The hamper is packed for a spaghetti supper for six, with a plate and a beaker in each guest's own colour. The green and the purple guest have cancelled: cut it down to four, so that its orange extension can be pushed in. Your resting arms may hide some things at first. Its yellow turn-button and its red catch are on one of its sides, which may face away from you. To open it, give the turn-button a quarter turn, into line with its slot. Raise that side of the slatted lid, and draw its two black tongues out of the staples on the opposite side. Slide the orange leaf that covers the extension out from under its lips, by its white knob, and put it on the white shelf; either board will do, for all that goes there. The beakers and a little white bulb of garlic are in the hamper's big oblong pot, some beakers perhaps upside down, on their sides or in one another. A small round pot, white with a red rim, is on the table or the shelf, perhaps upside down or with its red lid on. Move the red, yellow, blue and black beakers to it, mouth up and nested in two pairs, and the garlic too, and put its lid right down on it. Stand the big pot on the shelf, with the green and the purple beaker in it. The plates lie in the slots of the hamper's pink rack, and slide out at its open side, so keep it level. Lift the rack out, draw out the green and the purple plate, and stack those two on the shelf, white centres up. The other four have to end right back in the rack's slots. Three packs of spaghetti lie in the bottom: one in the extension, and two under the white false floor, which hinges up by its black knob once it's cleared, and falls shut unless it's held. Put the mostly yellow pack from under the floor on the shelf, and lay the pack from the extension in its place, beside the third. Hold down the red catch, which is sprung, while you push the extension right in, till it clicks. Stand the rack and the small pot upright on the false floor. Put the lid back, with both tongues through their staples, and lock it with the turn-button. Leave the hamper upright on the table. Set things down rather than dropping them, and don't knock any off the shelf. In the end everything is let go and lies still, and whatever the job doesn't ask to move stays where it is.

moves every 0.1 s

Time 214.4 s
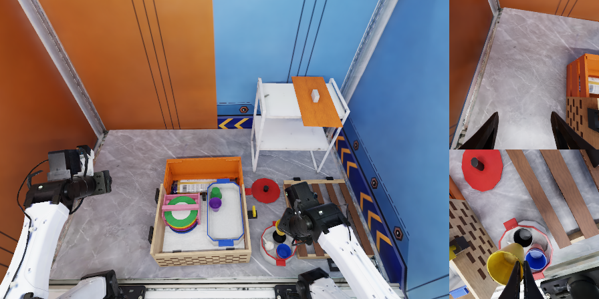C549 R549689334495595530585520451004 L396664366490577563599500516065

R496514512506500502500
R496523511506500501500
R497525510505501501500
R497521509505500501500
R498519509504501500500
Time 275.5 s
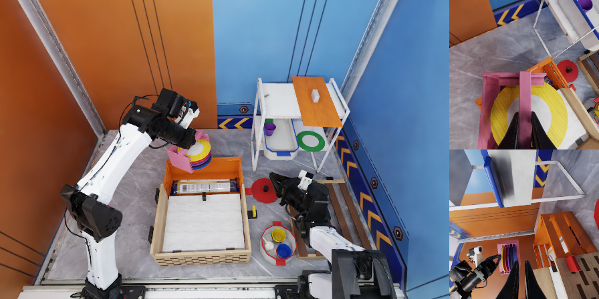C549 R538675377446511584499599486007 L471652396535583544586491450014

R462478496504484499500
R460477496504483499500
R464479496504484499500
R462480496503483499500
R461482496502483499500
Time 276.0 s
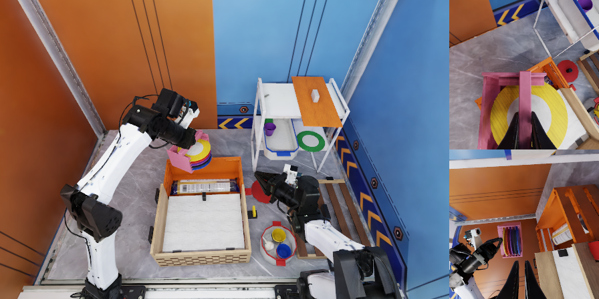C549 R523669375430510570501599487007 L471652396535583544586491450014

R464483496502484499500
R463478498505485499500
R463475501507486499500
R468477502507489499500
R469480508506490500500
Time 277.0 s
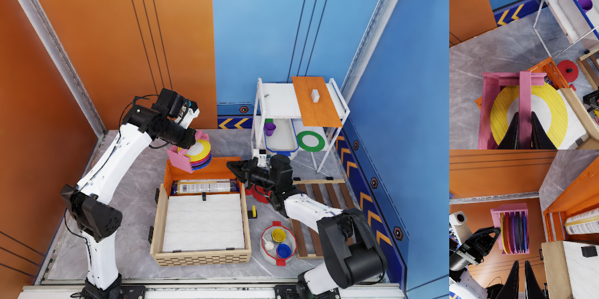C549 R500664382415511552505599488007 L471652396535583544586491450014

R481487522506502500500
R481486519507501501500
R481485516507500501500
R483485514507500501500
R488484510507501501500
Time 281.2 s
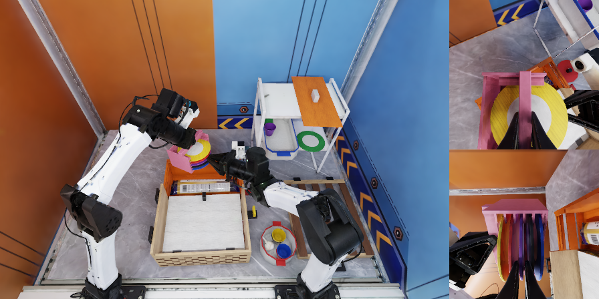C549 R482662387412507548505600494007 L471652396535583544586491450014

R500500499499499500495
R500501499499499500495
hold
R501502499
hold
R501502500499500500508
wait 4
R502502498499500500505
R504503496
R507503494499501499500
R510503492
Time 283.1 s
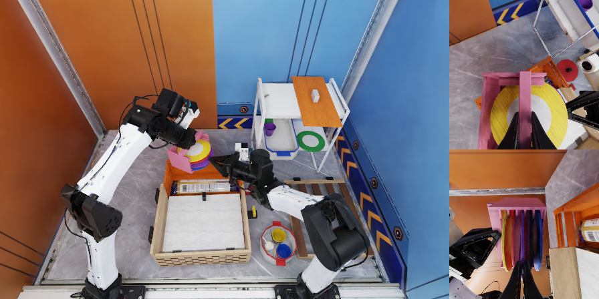C549 R485661385413507549505600494003 L471652396535583544586490450014

R512502494499502500500
R512502494
R509502495
R506502496
R505502497
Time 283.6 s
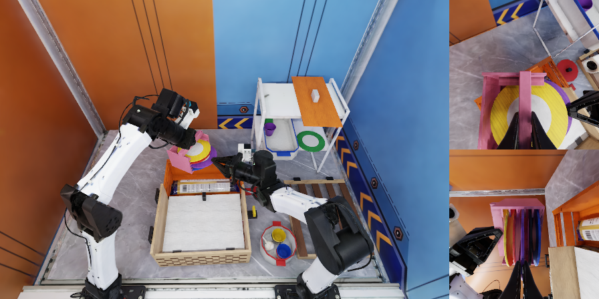C549 R487661384413507550505600494003 L471652396535583544586490450014

R505503497
R505503497
R505503497
R504502497
R502503498
R501503499
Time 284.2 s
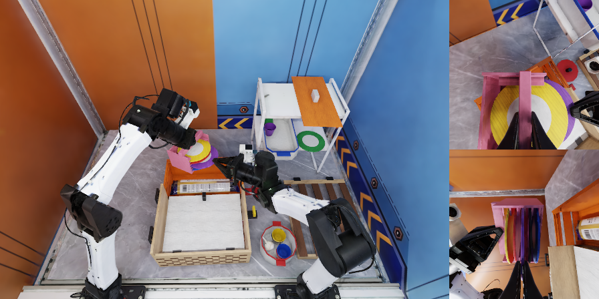C549 R488661383414507550504600494003 L471652396535583544586490450014

R500503500
R500503500
R500503500
R500503500
R500503500
R500503500
R500502500
R500502500
R500502500
R505502494499499499500
R511502489499497499500
R516502486498497499500
R517501486498497499500
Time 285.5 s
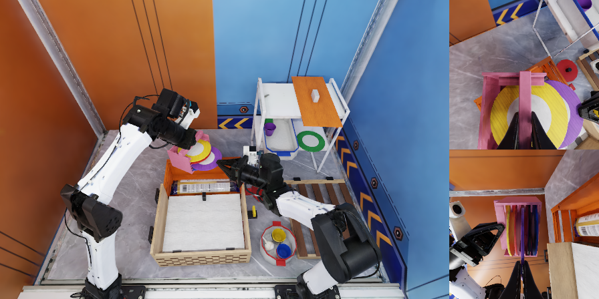C549 R492661381413507550504600494003 L471652396535583544586490450014

R516502486498498499500
R516503486498498499500
R518503485497497499500
R519502484498497499500 L499501499
R523501483498497499500 L499501499
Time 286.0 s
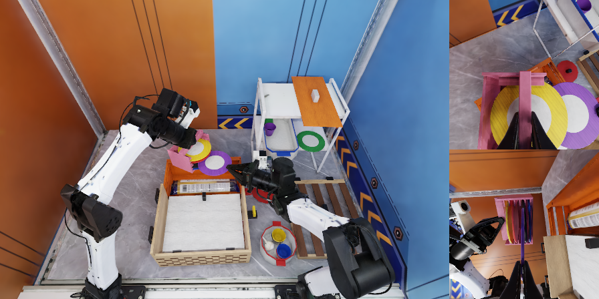C549 R501661376413508549504599490003 L471652396535583544586491450014

R524500481499497499500 L499501498
R528496486502500499500 L499501498
R531492490504504499500 L499501498
R535491497506510499500 L499501498
R538488502508514499500 L498501498
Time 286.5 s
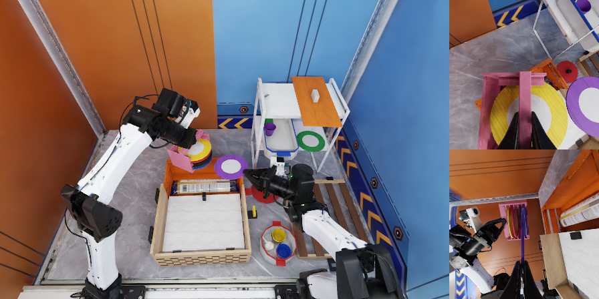C549 R513662372416510554503599487003 L471651397535582545586491450014

R529488504508512499500 L499501498
R532487508509514499500 L499501498
R536486511510517499500 L499501498
R531486510510515499500 L499501497
R533482510512516499500 L499501497
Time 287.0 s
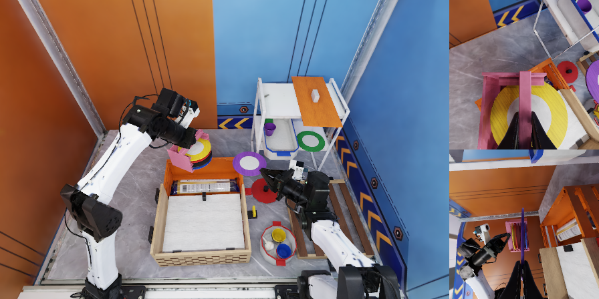C549 R529662373430509570501599489003 L471651397535582545586491450014

R536479510513517499500 L499501498
R530479508512515499500 L499501498
R533477509513516498500 L499501498
R536477510513518498500 L499501498
R530479508512515498500 L499501498
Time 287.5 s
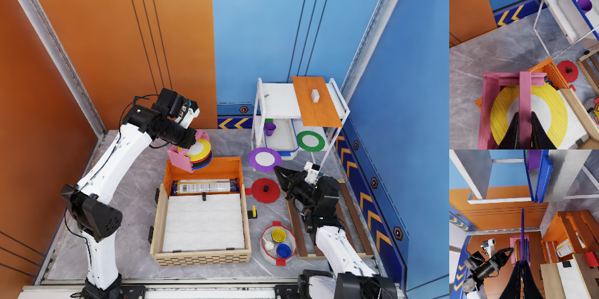C549 R541662376445506583500600492003 L471652396535583544586491450014

R535479509512517498500
R538476509513518498500
R532476507512515498500
R535475507513517498500
R537474507513518498500
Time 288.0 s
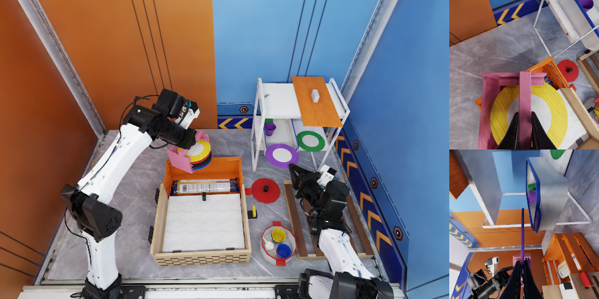C549 R553662378461504592499600495003 L471652396534583544586491450014

R531475506512515497500
R537476507512517497500
R539477508512518497500
R533479507511516497500
R536479507511517497500
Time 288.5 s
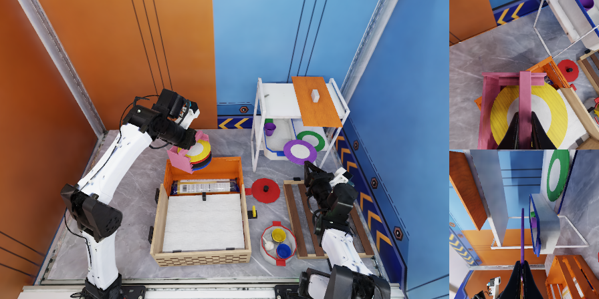C549 R567661380482500598498600499003 L471652396534583544586491450014

R540477507512519497500
R545476514512521497500
R545475521512521497500
R531474533512515496500
R520466542513509495500
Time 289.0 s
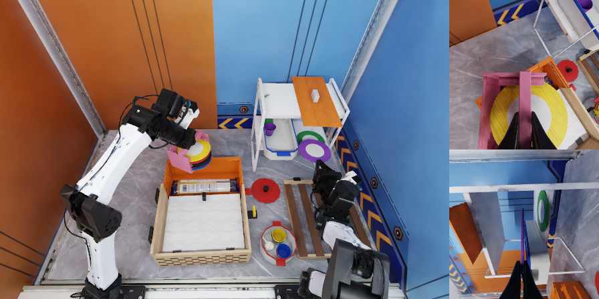C549 R581666386502503600496600497003 L471652396535583544586491450014

R511459535514505494500
R504461535513502494500
R501467537511501495500
R499473541509499495500
R497475540509498496500
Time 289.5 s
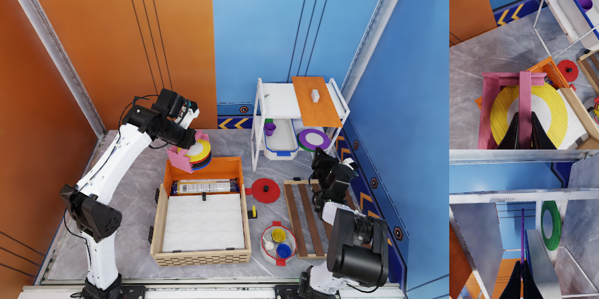C549 R583666399504503600497600497003 L471652396535583544586491450014

R501472530513499494500
R504471522516499494500
R506476513516500494500
R508479509515501494500
R505480506514501494500
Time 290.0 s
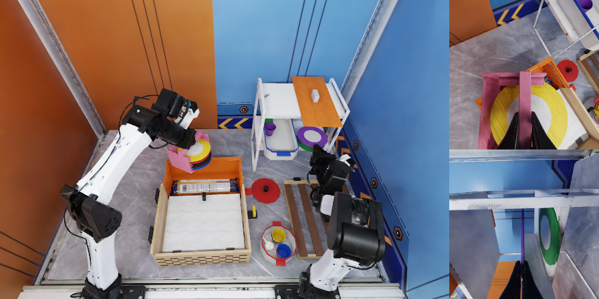C549 R584669406503501600497600499003 L471652396535583544586491450014

R504483505513500494500
R501487504511500495500
R500491503510500495500
R499492501509500496500
R500491501509500496500
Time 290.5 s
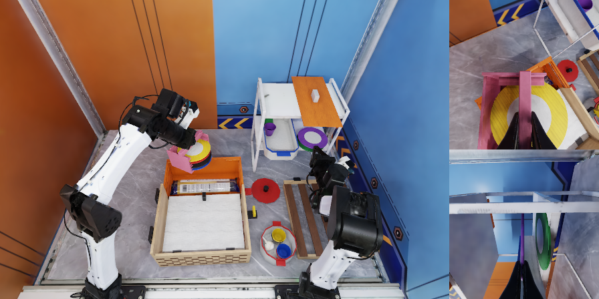C549 R585673406503499600498600502003 L471652396535583544586491450014

R500487502509500496500
R500486502508500496500
R500488502507500496500
R500491502506500496500
R500493503505500497500
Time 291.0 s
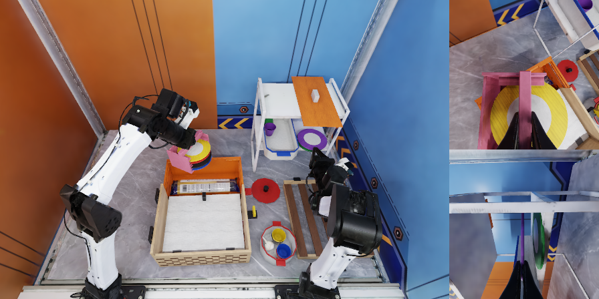C549 R585675406503499600498600501003 L471652396535583544586491450014

R500493503505500497500
R500490503506500497500
R500488503506500496500
R500487503506500496500
R500486502506500496500
R500486502506500496500
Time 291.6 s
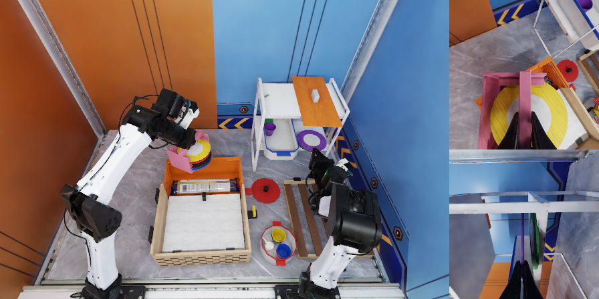C549 R585676406503499600498600501003 L471652396535583544586491450014

R500487502506500496500
R500488502506500497500
R500491502504500497500
R500492502503500498500
R500494502
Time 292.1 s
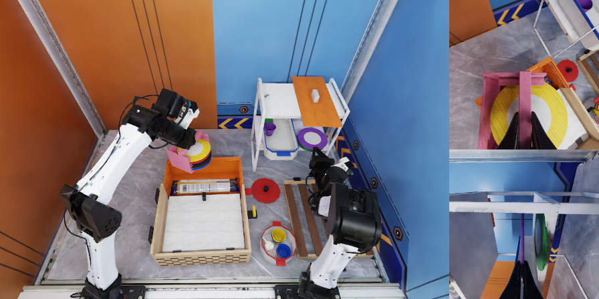C549 R585674407503495600500600505003 L471652396535583544586491450014

R500495502
R500496502
R501497502
R501499501
hold
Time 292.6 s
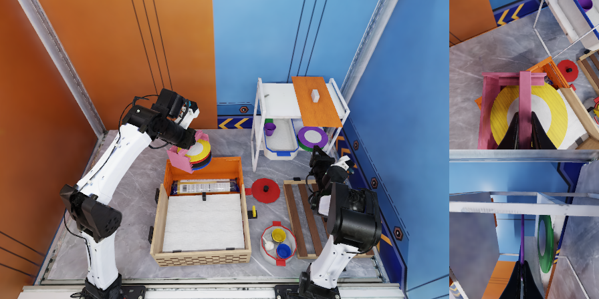C549 R585672407503494600501600506003 L471652396535583544586491450014

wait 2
R500506499498500501500
R500511499497500501500
R500511499497500501500
R500515498496500502500
R500516498496500502500
R499515498496500501500
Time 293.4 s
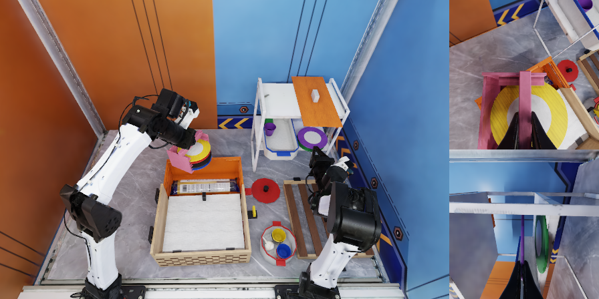C549 R585674407503495600501600505003 L471652396535583544586491450014

R499516497496500502500
R499516497495500502500
R500516497496500502500
R499517496495500502500
R499519496495500502500
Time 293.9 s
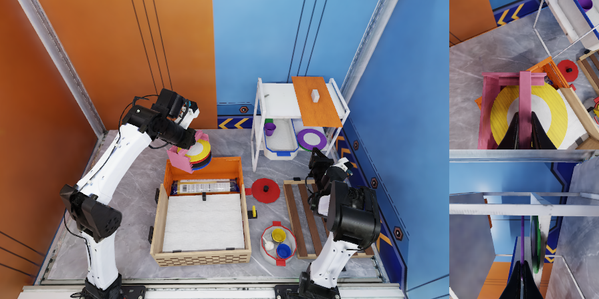C549 R585676408503497600500600503003 L471652396535583544586491450014

R499516496495500502500
R499516496496500502500
R499515496496500501500
R499514496496500501500
R499512495496500501500
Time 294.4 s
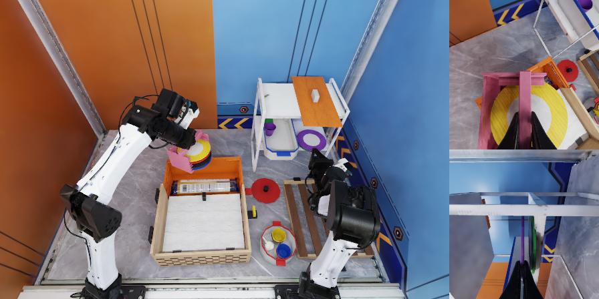C549 R585677408503498600500600502003 L471652396535583544586491450014

R499511495497500501500
R499511496497500501500
R499507497
R500504499
R500502499
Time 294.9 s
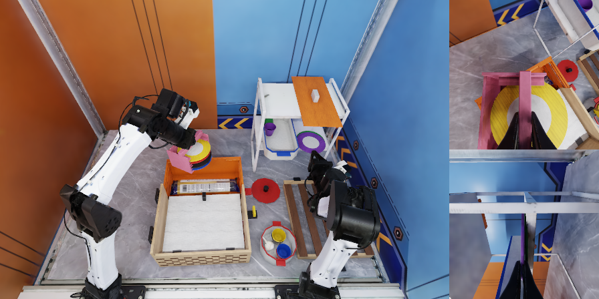C549 R585680407503500600499600500003 L471652396535583544586491450014

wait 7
R500501500499500500514
R500501500499500500513
R500501500500500500509
hold
hold
hold
R500498494500500500500 L497500503503508499490
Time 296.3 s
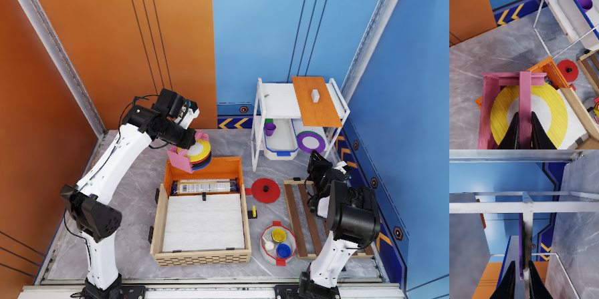C549 R585681406503501600499600499016 L471652396535583544586491450014

R500498487500501500500 L493499506506516498490
R500497482 L482506503505520499490
R499492482501501500500 L475507499504521500490
R499488484 L474504497505522500490
R498488486 L476502498506522499490
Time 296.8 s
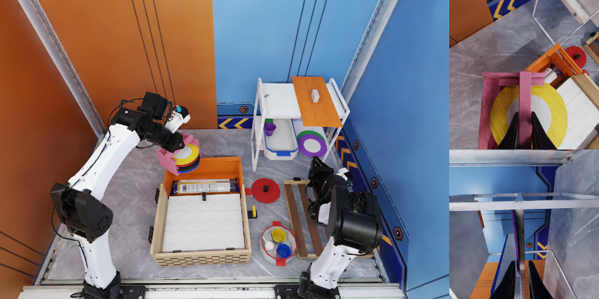C549 R585683400505504600498600496016 L459659398539584537577492437014

R498490487502501499500 L477502496505523498490
R499490488 L476504494504523498490
R499490490 L475504490502523498490
R500490491 L475505485501523498490
R500490492 L475505480499522498490
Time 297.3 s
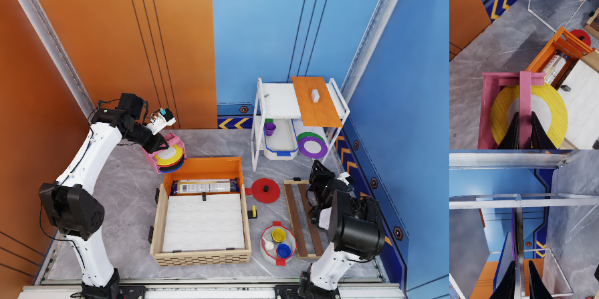C549 R585683396506505600497600495016 L445661400545583533563497422014

R499489492503500499500 L475506478499522498490
R498488495503500499500 L476504476498521498490
R498488497503500499500 L476503476498521497490
R498489499503500499500 L477504479500520497490
R498491499 L478504484502519497490
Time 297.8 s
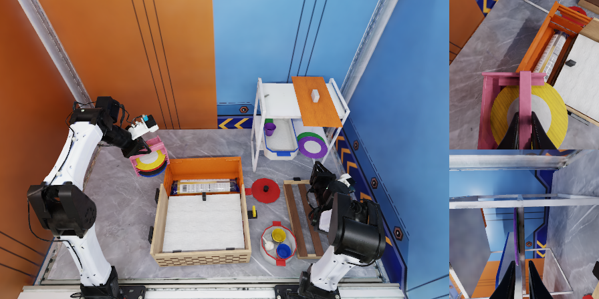C549 R585682394507505600497600496016 L429662396548583527548501412014

R499491499 L480509483502517497490
R499491499 L482515478500515497490
R499492500 L487522476499514497490
R499495500 L489522476501512497490
L493517476504511496490
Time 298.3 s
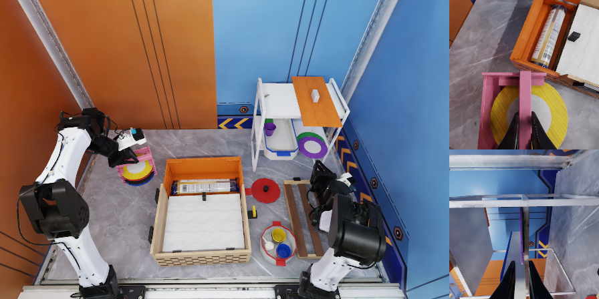C549 R585680394507503600498600497016 L418672391548585522537504407014

L495515476505510496490
L496516475503510495490
L497519475502510495490
L497522475500510494490
L498524474499509494490
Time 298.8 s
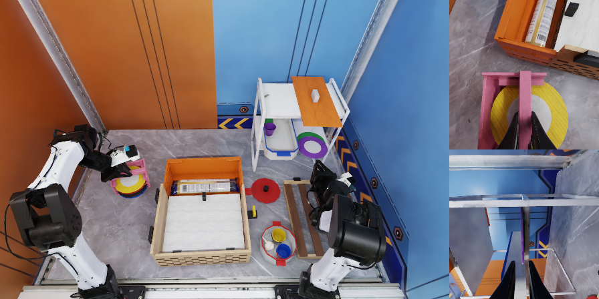C549 R585680394507502600498600498016 L411682383547585521530507405014

L501521477499508494490
L504519479500506493490
L507516483499504493490
L508515486498503492490
L510514489498502492490
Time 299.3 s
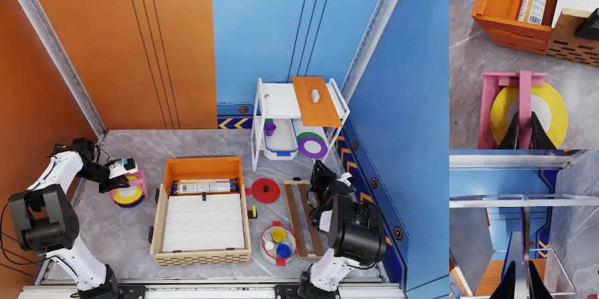C549 R585680394507502600498600498016 L407691379547586520526508404014

L511516490497502492490
L512516489496502492490
L513515489496501492490
L513514490496501491490
L513514489495501491490
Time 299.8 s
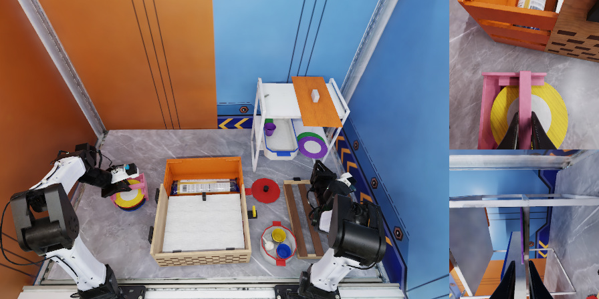C549 R585680394507503600498600497016 L407697378547586521526510404014

L513509490495501491490
L513509489494501491490
L513511487493501491490
L514511486492501490490
L515511483491501490490
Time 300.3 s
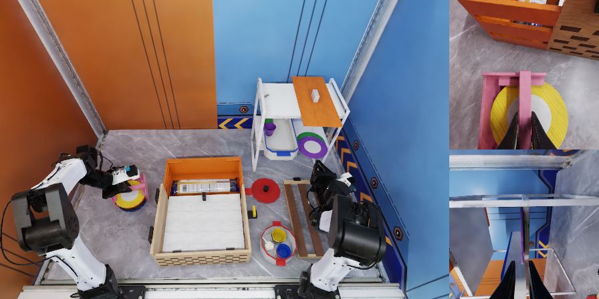C549 R585680394507503600498600497016 L407699379547586522526511404014

L515511482490501490490
L515511482490501490490
L515510483490501490490
L514508484491501490490
L514508485491501490490
L514508485491501490490
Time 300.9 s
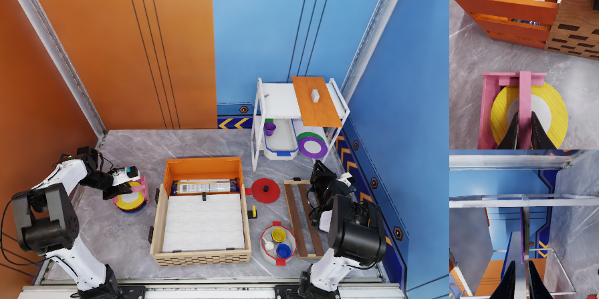C549 R585680394507503600498600497016 L408700378547586521526510404014

L514508485491501490490
L513507485491501491490
L510503488493501493490
L507500491496501496490
L504499495498500498490
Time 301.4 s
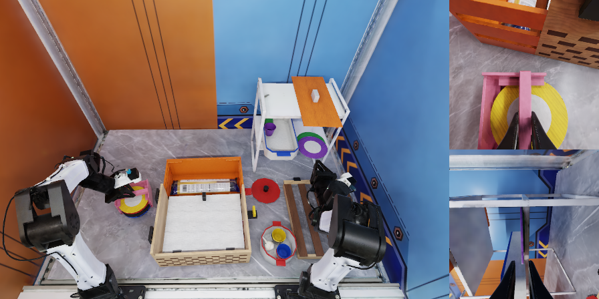C549 R585680394507503600498600497016 L410702375553583515526501403014

L502499498
hold
hold
hold
L500499501500500500527
L500499501500500500527
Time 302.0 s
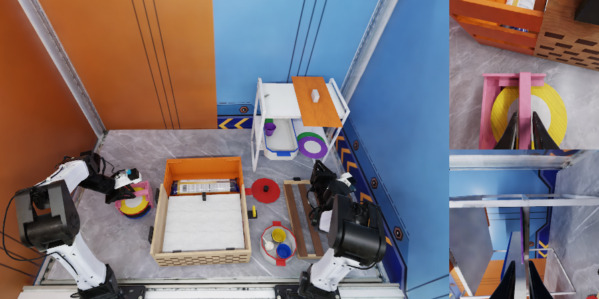C549 R585680394507503600498600497016 L411702374555583515526500403018

L500499500500500501522
L498500500
L497501500
L496501500
R501501505 L496491500503500503500
R501501509 L497482500507500504500
R501501512500499500500 L497471501511500505500
R501503514 L497466500513500506500
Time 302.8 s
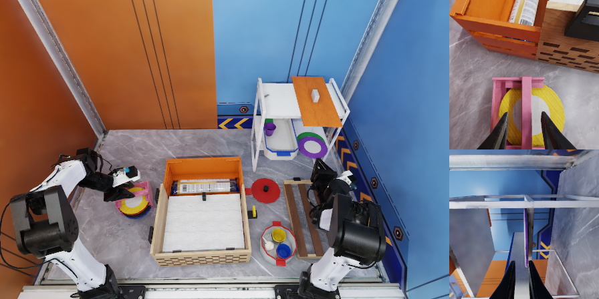C549 R585678395507501600499600499016 L411697375554582520526506404040

R500508513 L502468499506493507500
R499510511 L506473499499485507500
R498509508 L513480499494480505500
R499508506 L518484501491479504500
R499507505 L519486502490478503500
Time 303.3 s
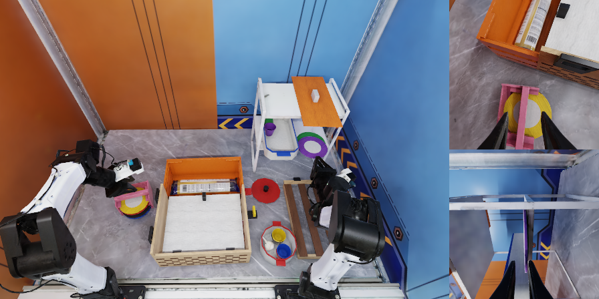C549 R586679397506501600499600499016 L418684373546584528538510408040

R499507505 L518487503490477503500
R499507505 L518485502490477504500
R499507505 L518483500490477504500
R500506503 L518482501491477504500
R500504502 L517483502492477504500
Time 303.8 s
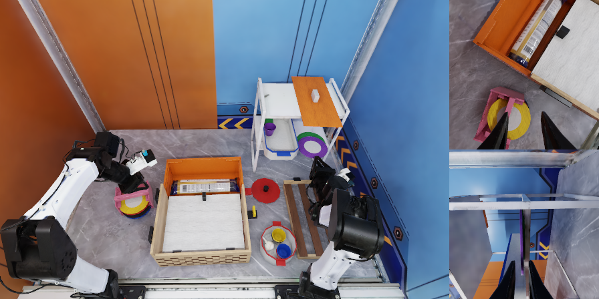C549 R585680399506502600498600498016 L428679372539588525555500416040

L517485504493477505500
L517486505494478505500
L518489507494478505500
L518493508494478504500
L518498510494477504500
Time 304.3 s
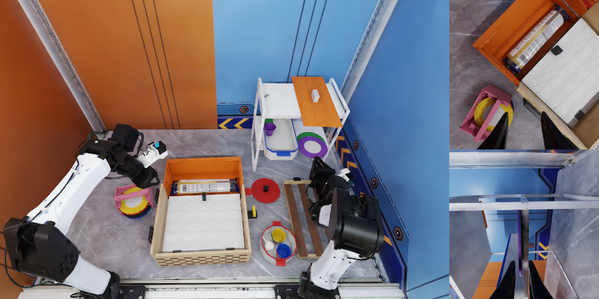C549 R585681399506503600498600497016 L439672371531592525572494431040

L519501511494477504500
L520503513495478504500
L522504514496478503500
L522507514496478503500
L523509514496478503500
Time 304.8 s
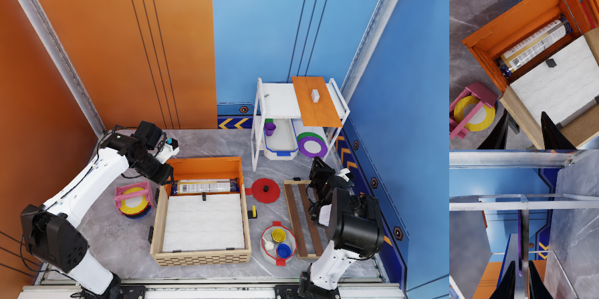C549 R585681399506503600498600497016 L449672372525594522584490446040

L524512513496478502500
L524515512496479502500
L525519510495479502500
L526520511495479502500
L526521510495480502500
